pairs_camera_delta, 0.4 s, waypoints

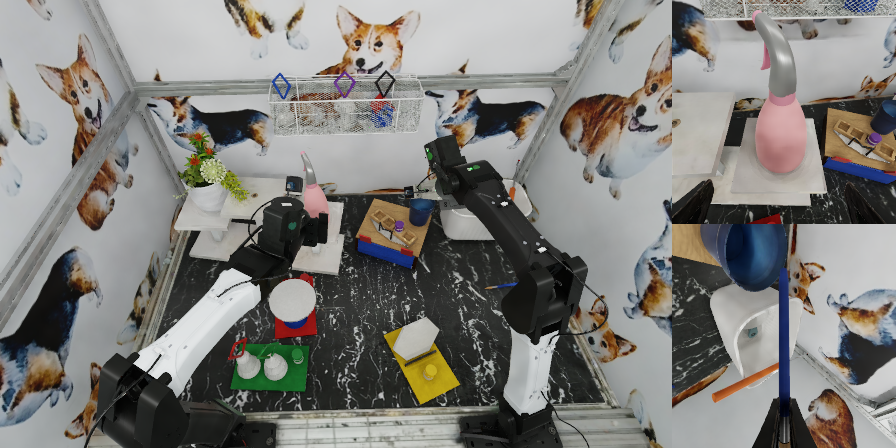R 305 -90 881, 38 -6 92, -10 -99 -2, 7. L -77 -24 786, 14 -44 89, 99 11 -11, 91. Camera 884, -1 -65 -76

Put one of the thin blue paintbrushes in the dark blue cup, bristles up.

R: position x=-27 y=-2 z=+55 rotation rx=-9.4 ry=+7.6 rz=-19.2 grip=-7 | L: position x=+0 y=+0 z=+1 rotation rx=+0.2 ry=-0.5 rz=+0.0 grip=+1
